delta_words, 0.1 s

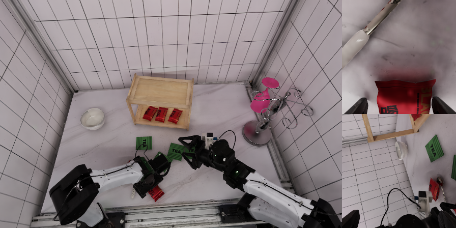R 45 742 337, -81 29 51, 16 94 -29, 91. L -103 930 228, 0 100 0, 74 0 68, 73. Camera 948, 0 83 56, 100 1 0

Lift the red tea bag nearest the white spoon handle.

R right 0 tipaway 0 open 1 L right 4 down 10 away 3 cw 1 open 1
